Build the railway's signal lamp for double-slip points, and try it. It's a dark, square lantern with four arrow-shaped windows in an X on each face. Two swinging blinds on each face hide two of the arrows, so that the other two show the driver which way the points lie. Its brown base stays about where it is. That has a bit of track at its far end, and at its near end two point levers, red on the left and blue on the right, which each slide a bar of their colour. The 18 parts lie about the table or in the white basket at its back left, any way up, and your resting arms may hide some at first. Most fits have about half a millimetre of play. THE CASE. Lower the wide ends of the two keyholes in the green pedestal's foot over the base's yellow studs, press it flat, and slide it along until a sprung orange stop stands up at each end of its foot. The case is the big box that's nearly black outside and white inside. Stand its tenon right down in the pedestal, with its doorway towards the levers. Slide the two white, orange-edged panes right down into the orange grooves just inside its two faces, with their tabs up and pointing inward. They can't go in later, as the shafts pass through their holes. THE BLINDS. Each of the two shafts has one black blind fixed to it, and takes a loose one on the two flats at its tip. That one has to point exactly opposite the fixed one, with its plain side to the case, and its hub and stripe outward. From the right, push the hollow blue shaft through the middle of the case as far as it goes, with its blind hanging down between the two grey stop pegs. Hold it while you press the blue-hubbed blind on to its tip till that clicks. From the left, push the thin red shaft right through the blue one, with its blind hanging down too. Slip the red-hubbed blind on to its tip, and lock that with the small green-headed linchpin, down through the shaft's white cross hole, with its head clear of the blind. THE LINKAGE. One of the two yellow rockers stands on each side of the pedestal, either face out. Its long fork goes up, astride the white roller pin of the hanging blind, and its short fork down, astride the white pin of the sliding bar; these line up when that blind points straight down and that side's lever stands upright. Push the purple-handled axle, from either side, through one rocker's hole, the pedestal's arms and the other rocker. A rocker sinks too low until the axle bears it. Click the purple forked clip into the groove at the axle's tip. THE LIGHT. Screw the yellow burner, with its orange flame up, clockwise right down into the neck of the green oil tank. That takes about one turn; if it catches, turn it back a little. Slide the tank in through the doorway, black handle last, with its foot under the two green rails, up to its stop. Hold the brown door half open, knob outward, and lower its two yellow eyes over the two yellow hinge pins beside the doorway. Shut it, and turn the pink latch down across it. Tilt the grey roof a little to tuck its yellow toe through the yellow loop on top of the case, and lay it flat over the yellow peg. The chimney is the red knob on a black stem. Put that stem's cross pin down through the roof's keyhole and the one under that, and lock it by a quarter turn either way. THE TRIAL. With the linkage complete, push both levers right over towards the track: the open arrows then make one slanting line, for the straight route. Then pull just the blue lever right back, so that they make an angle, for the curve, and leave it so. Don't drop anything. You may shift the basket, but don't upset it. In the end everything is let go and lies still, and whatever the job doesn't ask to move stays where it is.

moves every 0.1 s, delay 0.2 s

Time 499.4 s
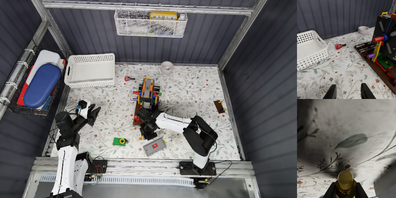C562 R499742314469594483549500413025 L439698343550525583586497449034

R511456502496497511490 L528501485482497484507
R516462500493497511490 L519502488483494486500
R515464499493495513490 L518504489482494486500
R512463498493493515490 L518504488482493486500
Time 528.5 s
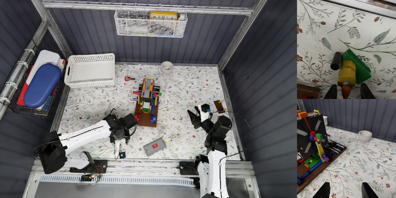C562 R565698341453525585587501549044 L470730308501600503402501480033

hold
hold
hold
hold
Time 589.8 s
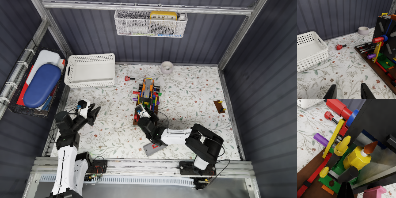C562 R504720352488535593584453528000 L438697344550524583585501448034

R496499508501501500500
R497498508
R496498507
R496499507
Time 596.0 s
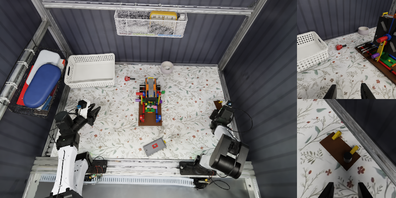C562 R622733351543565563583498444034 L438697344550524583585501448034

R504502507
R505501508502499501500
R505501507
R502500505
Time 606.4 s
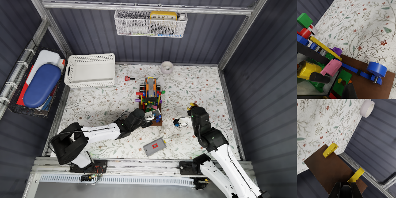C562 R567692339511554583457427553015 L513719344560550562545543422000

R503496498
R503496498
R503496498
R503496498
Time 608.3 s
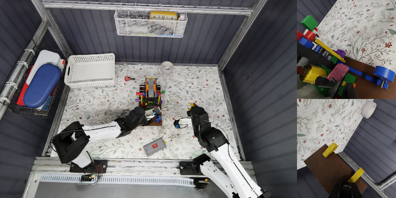C562 R567691338513555583453430554015 L514718348560549563545544423000

L499503506
L499503506
L499503506
L499502504
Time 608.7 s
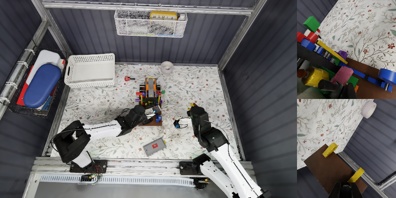C562 R567691338513555583453430554015 L514718350560549563545544422000

L499502501
L501500499
L502497498
L503495498
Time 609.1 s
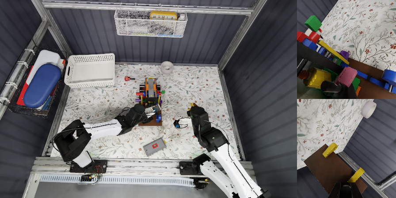C562 R567691338513555583453430554015 L514718351560549563545544423000

L503493498
L502490500
L500488501
L501486500
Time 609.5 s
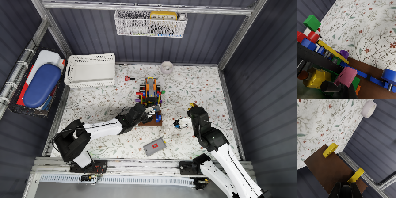C562 R567691338513555583453430554015 L514718351559552562544544422000

L503485498501502497500
L504483498501502497500
L504482499501502497500
L506481499501502497500
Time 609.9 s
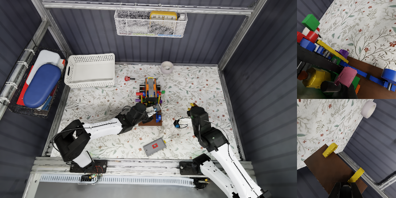C562 R567691338513555583453430554015 L514718350558553562544544421000

L507480499502502496500
L509480499502502495500
L509479501503501495500
L510479501503501495500
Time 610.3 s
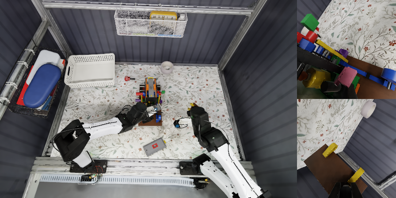C562 R567691338513555583453430554015 L514717350557555561543543421000

L510479501503501494500
L509481501503501494500
L507484500503501495500
L506486500502501495500
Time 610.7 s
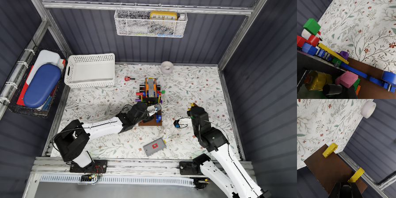C562 R567691338513555583453430554015 L515716351558554561543544421000

L506486500502501495500
L506487500502501496500
L506487500502501496500
L505488500502501496500
L504490499502500496500
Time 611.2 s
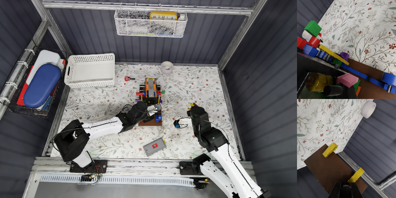C562 R567691338513555583453430554015 L515715351558553562543544421000

L503492499501500497500
L503494499
L502498498
L500502498
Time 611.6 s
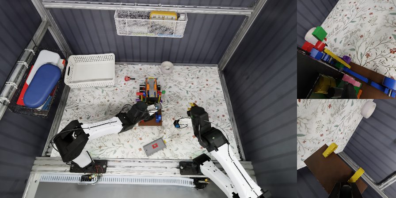C562 R567691338513555583453430554015 L517711351561548563546544422000

L495511498498500503500
L492515500497499505500
L492515500497499505500
L493515499497499505500
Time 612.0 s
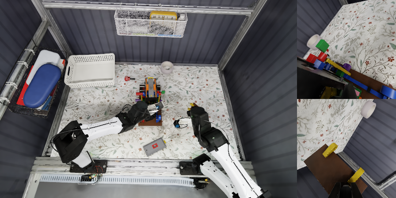C562 R567691338513555583453430554015 L518709351563546562545543422000

L494513498497499504500
L495512498498500504500
L496510499499500503500
L496509499499500503500
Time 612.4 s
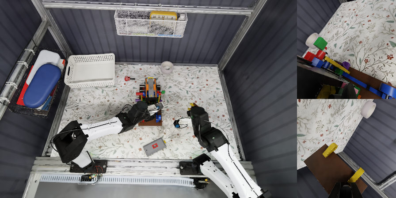C562 R567691338513555583453430554015 L518710350562548562545543422000

L496509499499500503500
L496509499499499503500
L497508499498499503500
L497508499498499503500
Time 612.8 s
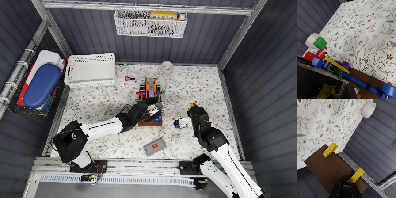C562 R567691338513555583453430554015 L518710350563547562545543422000

L497508499498500503500
L499503499499500501500
L500497500500500500500
L499497494
L499497490
L499497489
L499495490
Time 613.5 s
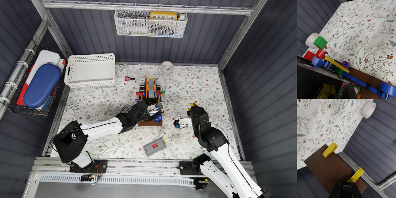C562 R567691338513555583453430554015 L516712349561550562544544422000

L503486491502500496500
L505477493504500493500
L505471495505500491500
L505471495506499490500
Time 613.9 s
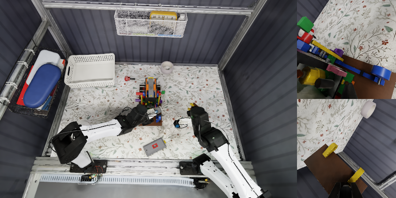C562 R567691338513555583453430554015 L514717346558556559541543420000

L506472497505499490500
L508473500505499491500
L510471503505499490500
L510471504506499490500
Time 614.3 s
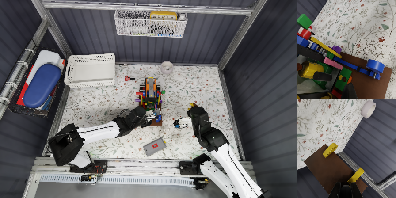C562 R567691338513555583453430554015 L512717343558556559541543420000

L510471504506499490500
L510471504506500490500
L509473504505500491500
L508478504504500492500
L507485503503500495500
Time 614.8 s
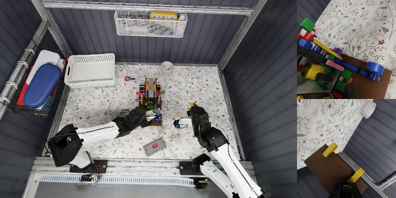C562 R567691338513555583453430554015 L513713344560552561543543421000

L505490503502500497500
L504493502
L502496502
hold
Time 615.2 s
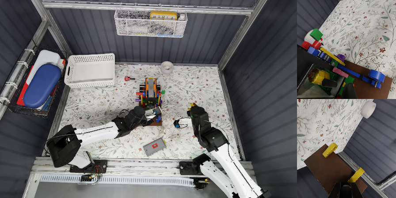C562 R567691338513555583453430554015 L515710344562548562545543422000

hold
L499502500
L499502500
L499502500
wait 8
L488499493
L477497487
L463495486499498498500
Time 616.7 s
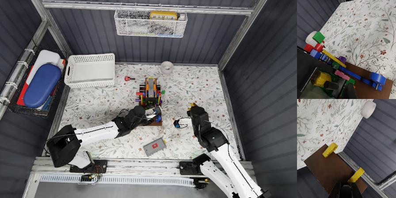C562 R567691338513555583453430554015 L514709344562547562545543422000

L455497487499496495500
L453501493498494494500
R485502498 L454505495496494493500
R470504496 L458504495496494491500
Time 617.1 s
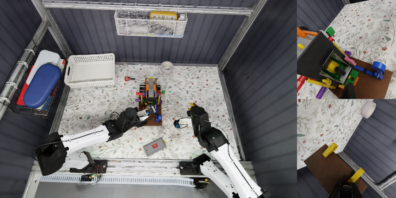C562 R567691338512555583453429553015 L500704341561543567552542426000

R460505495 L458503495496495490500
R475504498500506500490 L471505494496497493500
R481503498501509500490 L471505495496497492500
R479502497502509500490 L469506495495498492500
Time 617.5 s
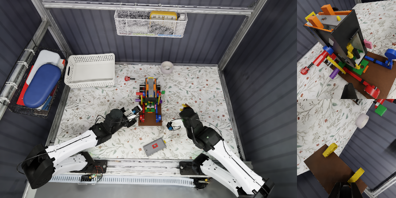C562 R552693338507556582450431551015 L488702342559538571562536430000

R470501495502508500490 L459508495494496491500
R478502497501507499490 L471507494495498493500
R480502497502508499490 L474507492495499492500
R478501497502508499490 L472511493494499492500
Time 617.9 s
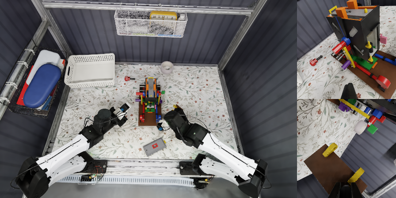C562 R541694337508557582451430553015 L476699343557533576570530435000

R468502495502506499490 L462512494493497491500
R478503497502506499490 L474510493494499493500
R480503497502506499490 L477510492494501493500
R478502497503506498490 L475512492494501492500
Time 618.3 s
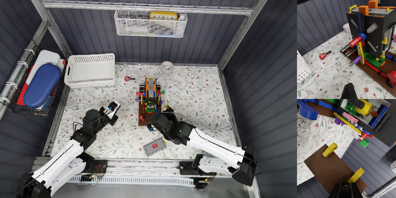C562 R530695336508557582452430553015 L464698345553529580577523441000

R467502496503505498490 L466512493494499490500
R477504497502504497490 L478511492494501492500
R481504498502505497490 L483510491494503491500
R483502500503505497490 L484510492494503491500
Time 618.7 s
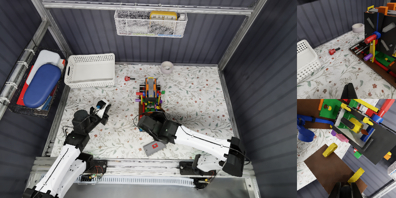C562 R519697335509557582454430554015 L451696345549526583583517447000

R479501500503504496490 L479509493495501491500
R482504499502503496490 L483510493495502492500
R492503499502503495490 L493510492495504493500
R497501502502503495490 L497510493496505494500
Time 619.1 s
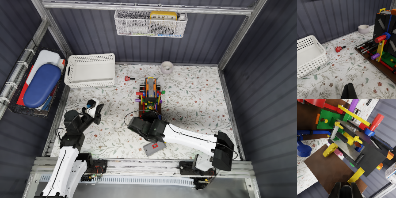C562 R510697336510557582455429554015 L443696345547525585586510449000

R500501505503503495490 L498508493496504494500
R500501507502502495490 L496507494497503495500
R501502507502502495490 L496507495497503495500
R500501508502502495490 L497506496497503496500
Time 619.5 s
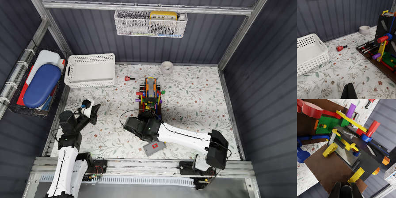C562 R508698336510557582456429555015 L439696345548524584586505450000

R499501508502502495490 L497505496498502496500
R499502509502502495490 L497503496498502496500
R500502508502501495490 L498503497499502497500
R502502506502501495490 L501504497499503497500
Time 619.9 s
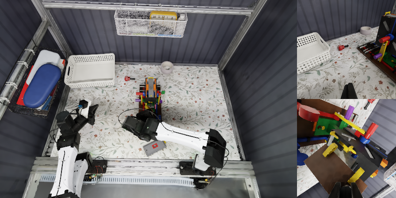C562 R506698338510556582456429555015 L437696344547524585587504451000

R503501504502501495490 L503503497499503497500
R504502503502501495490 L504504497499503498500
R504502503502501495490 L503504498499503498500
R504502503502501495490 L503504498499503498500
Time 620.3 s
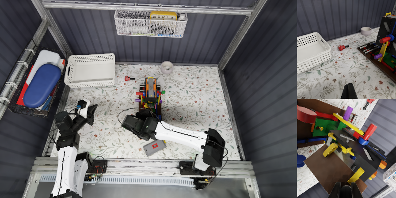C562 R506698338510556582456429554015 L437696344548523585587503450000

R504502502501502495490 L502504498499502498500
R504501502501502496490 L502504498
R504500501 L501504499
R504499500 L501504499
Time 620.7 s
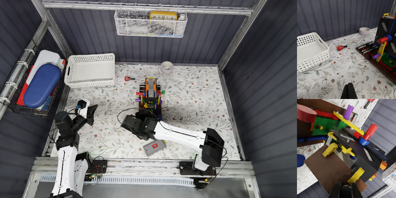C562 R506698339513555583453430554015 L437696344550523584586501449000

R503499500 L500502500
hold
hold
hold
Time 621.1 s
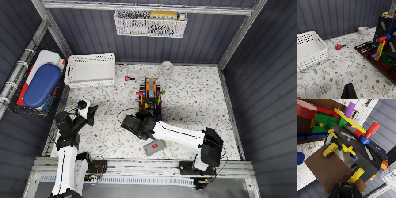C562 R507698339514554583453430554015 L438697344550523583586500448000

hold
hold
R499499504
R499498509
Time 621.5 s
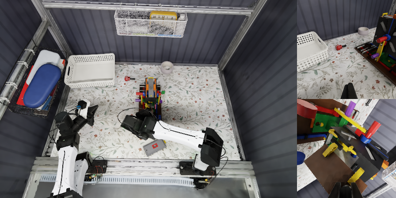C562 R507698339515554583453430554015 L438697344550523583586501448000

R498498513
R496498513
R494500510
R493501508
R492502508
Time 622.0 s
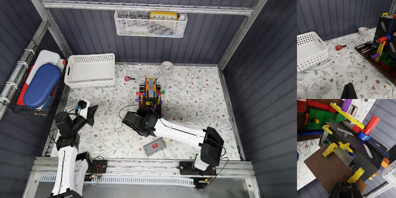C562 R508697343516554583455429554015 L438697344550523583586501448000

R492503509499498500490
R492504507
R492506504
R493507502498497500490
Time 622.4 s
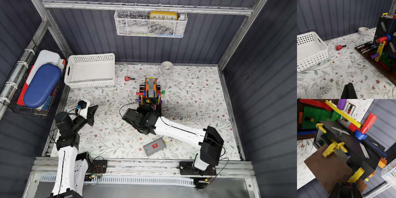C562 R508696346517553583455429554015 L438697344550523583586501448000

R493506501498497501490
R494506500498498501490
R494507500498498500490
R494507500498498501490
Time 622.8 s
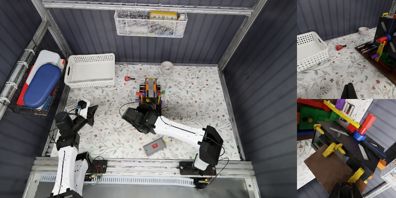C562 R508696346517553583455429554015 L437697344550523583586501448000

R494506500498498501490
R494506499
R496505499
R498504499
R500503499
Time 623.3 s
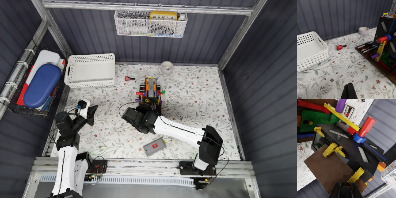C562 R507697347515554583455429554015 L437697344550523583586501449000

R501502499
R501502499
R502502499
R502502499
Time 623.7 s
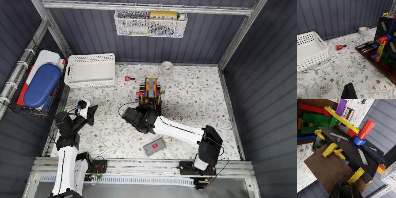C562 R506698346514554583455429554015 L437697344550523583586501449000

R502502499
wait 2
R501501500
R501503500
R500504500
R500504501
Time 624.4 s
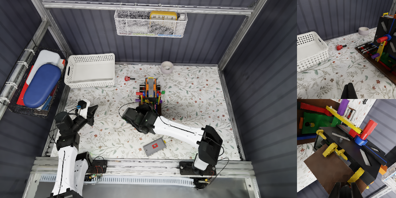C562 R507699346515554583454430554015 L437697344550523583586501449000

R499504501
R499504501
R499504501
R498503501
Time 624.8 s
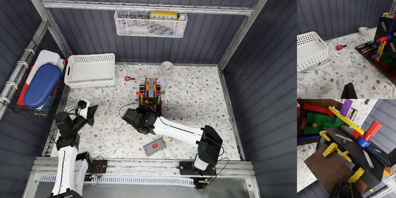C562 R507700346515554583454430555015 L437697344550523583586501449000

R498502501
R498501501
R499501501
hold
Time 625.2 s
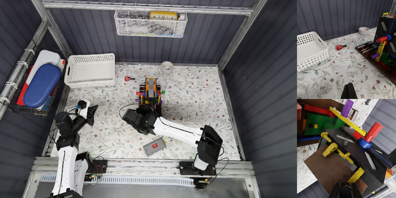C562 R507701346515554583454430554015 L437697344550523583586501449000

hold
hold
hold
hold
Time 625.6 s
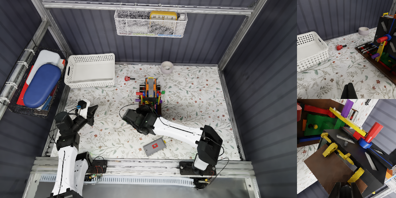C562 R507701346515554583454429554015 L437697344550523583586501449000

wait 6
R500501501
R500503501
R500504500
R500505500
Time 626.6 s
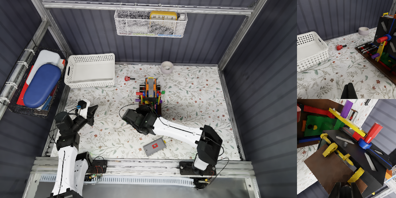C562 R507702346515554583454429554015 L437697344550523583586501449000

R500505500
R499506500
R499507500
R499508500
